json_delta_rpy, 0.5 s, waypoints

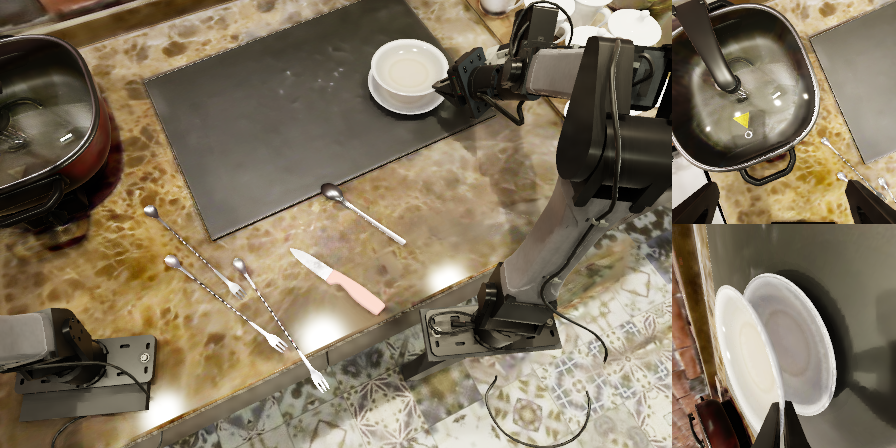R 433 -297 75, 57 49 -66, -51 -42 -75, 4. L 277 355 315, 46 1 -89, -2 -100 -2, 92. Camera -107 -54 713, 40 -4 -91, -9 -100 0

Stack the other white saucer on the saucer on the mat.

{"right": {"position": {"x": 0.1, "y": -1.6, "z": -23.0}, "rotation": {"roll": -0.1, "pitch": 0.2, "yaw": -0.2}, "grip": 0.00}, "left": {"position": {"x": 0.0, "y": -0.1, "z": 0.1}}}
